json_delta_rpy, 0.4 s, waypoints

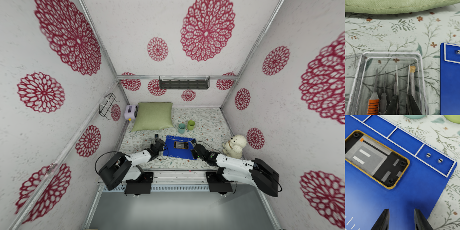R 201 -125 49, 59 30 -75, 47 -88 1, 32. L 261 190 40, 72 3 -69, 3 -100 -1, 14. Camera -127 64 887, 66 -1 -75, -1 -100 1

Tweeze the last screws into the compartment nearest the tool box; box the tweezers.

{"right": {"position": {"x": -0.1, "y": 0.0, "z": -0.1}, "rotation": {"roll": 0.0, "pitch": 0.0, "yaw": -0.1}}, "left": {"position": {"x": 0.5, "y": 0.3, "z": -3.8}, "rotation": {"roll": 0.3, "pitch": 0.3, "yaw": 0.0}}}
